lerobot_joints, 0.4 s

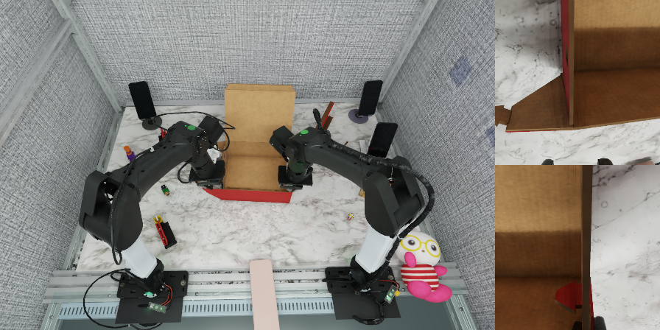R joints 34 102 78 -66 -1 39, 266 -121 84, -1 0 -100, -8 -100 0, 5. L joints -29 97 79 -69 12 -25, 261 121 124, -5 -22 -98, -7 -97 22, 26. Camera -144 30 856, 55 -1 -84, -2 -100 0
{"right_j1.pos": 34.5, "right_j2.pos": 101.9, "right_j3.pos": 77.9, "right_j4.pos": -65.8, "right_j5.pos": -0.5, "right_j6.pos": 39.1, "right_grip.pos": 5, "left_j1.pos": -28.8, "left_j2.pos": 96.8, "left_j3.pos": 79.1, "left_j4.pos": -68.8, "left_j5.pos": 12.2, "left_j6.pos": -24.9, "left_grip.pos": 27}

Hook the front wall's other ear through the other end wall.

{"right_j1.pos": 34.5, "right_j2.pos": 101.9, "right_j3.pos": 77.9, "right_j4.pos": -65.8, "right_j5.pos": -0.5, "right_j6.pos": 39.1, "right_grip.pos": 0, "left_j1.pos": -26.8, "left_j2.pos": 98.4, "left_j3.pos": 80.8, "left_j4.pos": -70.7, "left_j5.pos": 5.1, "left_j6.pos": -45.9, "left_grip.pos": 28}
